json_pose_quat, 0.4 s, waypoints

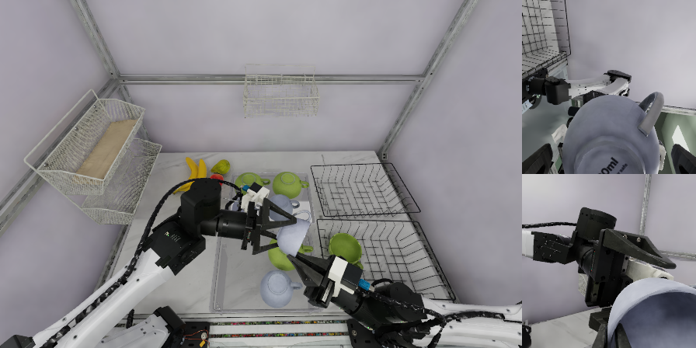R 106 -13 343, 51 81 29, 83 -55 9, 7. L 157 2 350, -8 -99 -15, 4 -16 99, 91. Camera -55 59 796, 64 -1 -76, -1 -100 1
{"right": {"position": [0.106, -0.013, 0.343], "rotation": [0.357, -0.507, -0.313, -0.719], "gripper": 0.007}, "left": {"position": [0.157, 0.002, 0.350], "rotation": [0.650, 0.759, -0.011, -0.043], "gripper": 0.091}}

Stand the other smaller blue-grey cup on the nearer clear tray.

{"right": {"position": [0.105, -0.013, 0.346], "rotation": [0.362, -0.505, -0.309, -0.721], "gripper": 0.000}, "left": {"gripper": 0.088}}
